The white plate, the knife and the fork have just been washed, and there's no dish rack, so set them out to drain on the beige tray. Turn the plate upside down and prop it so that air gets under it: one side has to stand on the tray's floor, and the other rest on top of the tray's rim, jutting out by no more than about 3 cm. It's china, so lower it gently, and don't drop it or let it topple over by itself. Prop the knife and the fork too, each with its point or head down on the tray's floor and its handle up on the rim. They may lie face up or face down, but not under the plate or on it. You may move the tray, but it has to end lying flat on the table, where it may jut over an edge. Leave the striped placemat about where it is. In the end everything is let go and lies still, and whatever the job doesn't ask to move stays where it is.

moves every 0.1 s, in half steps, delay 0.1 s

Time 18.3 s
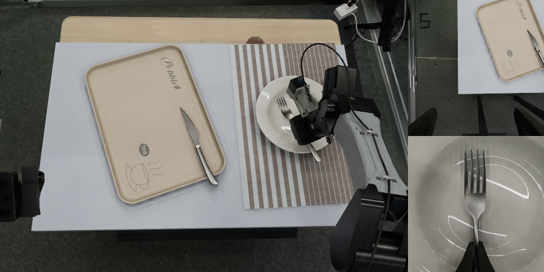C570 R567705328489597523592501539007 L431638281500588548600499502092

R502498498500500500494
R504474506
R507450512
R507428516
R508414528510500497494
R481430517512502497494
R454442507512502499494
R428454496512504501494
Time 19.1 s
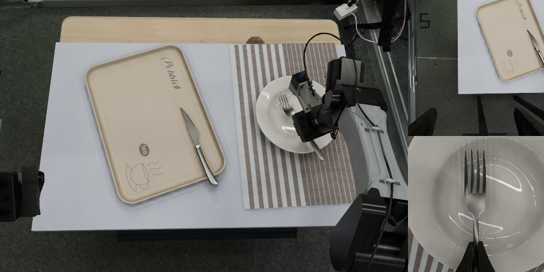C570 R564698327490598519592502539007 L431638281500588548600499502092

R419464489514506501494
R425474486512508501494
R427480482508510502494
R427482484508512502494
R429480484510512501494
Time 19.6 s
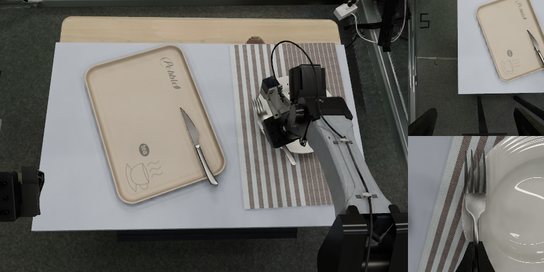C570 R546698323489597522592501539007 L431638281500588548600499502092

R427476486510512501494
R427476484510512503494
R429476488512512503494
R429476486512512503494
R427474486510512501494
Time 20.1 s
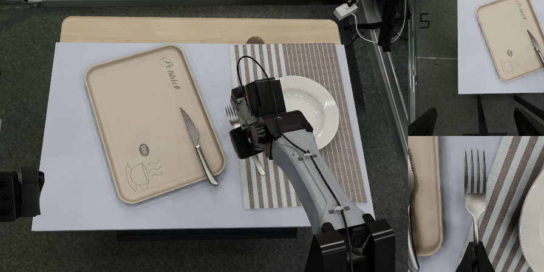C570 R529699318490596525593500537007 L431638281500588548600499502092

R429472488510514501494
R427472490512514503494
R427472490512514503494
R429472488512514503494
R427480490512512503494
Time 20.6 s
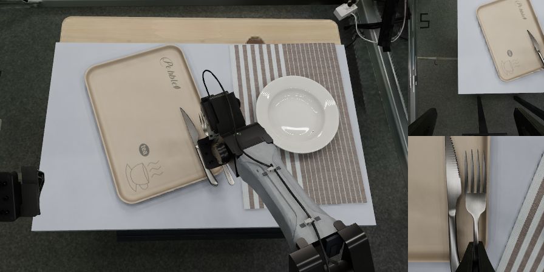C570 R512700312491596528594499534007 L431638281500588548600499502092

R429490492512512503494
R436498494510512503494
R462502498506512502494
R476518501502512500494
R482530505502510498494
